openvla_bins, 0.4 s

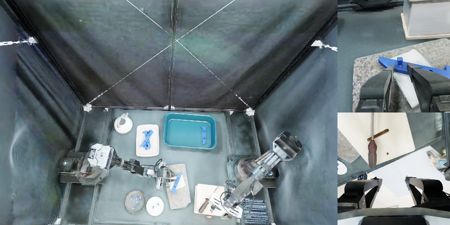R 236 494 939, -20 70 69, 87 45 -21, 45. L 38 389 1156, 92 26 28, -12 89 -44, 18. Camera 1258, 2 -45 -89

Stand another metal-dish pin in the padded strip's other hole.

128 128 128 128 128 128 191 92 147 110 110 83 151 75
